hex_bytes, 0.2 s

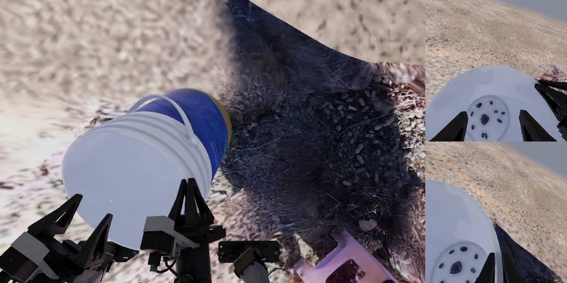R -38 497 -111, -7 24 97, 90 -41 17, 10. L -193 463 -144, 50 24 83, 86 -25 -45, 60. Camera 948, 1 100 -7, 100 -1 0

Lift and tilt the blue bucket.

7FD7C779E7EE8387E4FFF80080080080080080056A
